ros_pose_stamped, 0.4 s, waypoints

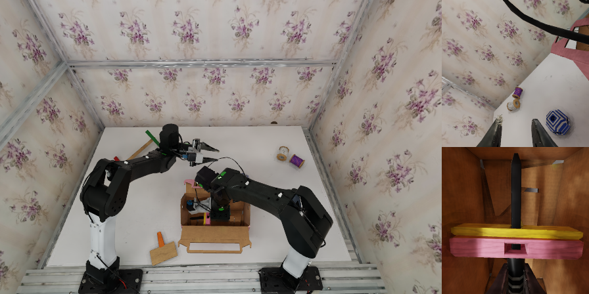R 195 -53 90, -2 12 -99, 100 1 -2, 16. L 380 -48 220, -15 -99 -5, -67 14 -73, 32. Camera -141 -57 885, 65 -1 -76, -1 -100 1
right_pose: {position: {x: 0.1949, y: -0.0527, z: 0.0896}, orientation: {x: -0.702, y: -0.709, z: -0.036, w: 0.052}}
right_gripper: {position: 0.0155}
left_pose: {position: {x: 0.3796, y: -0.0481, z: 0.2203}, orientation: {x: 0.214, y: -0.691, z: 0.622, w: 0.301}}
left_gripper: {position: 0.0323}

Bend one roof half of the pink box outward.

right_pose: {position: {x: 0.1989, y: -0.0492, z: 0.1017}, orientation: {x: -0.700, y: -0.711, z: -0.055, w: 0.051}}
right_gripper: {position: 0.0000}
left_pose: {position: {x: 0.3795, y: -0.0481, z: 0.2200}, orientation: {x: 0.216, y: -0.691, z: 0.620, w: 0.302}}
left_gripper: {position: 0.0332}
